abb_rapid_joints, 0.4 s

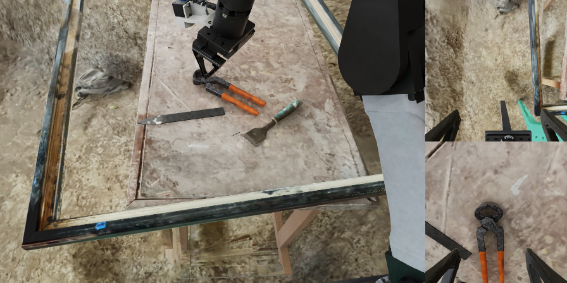R joints 22 135 122 -69 -4 -27, 454 -115 65, 11 12 -99, 75 -66 0, 75. L joints 12 78 98 -85 6 10, 274 354 294, 44 0 -90, 1 -100 1, 93. Camera -16 -19 468, 56 -13 -82, -13 -99 6
T_ROB_R: MoveAbsJ [21.8,135.0,122.3,-68.8,-4.2,-26.6], vmax, fine, tool0;
T_ROB_R: g_MoveTo 75.3;
T_ROB_L: MoveAbsJ [12.4,77.7,97.8,-84.8,5.7,10.4], vmax, fine, tool0;
T_ROB_L: g_MoveTo 93.2;

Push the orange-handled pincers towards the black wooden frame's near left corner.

T_ROB_R: MoveAbsJ [21.9,135.6,122.7,-69.3,-4.2,-26.6], vmax, fine, tool0;
T_ROB_R: g_MoveTo 73.9;
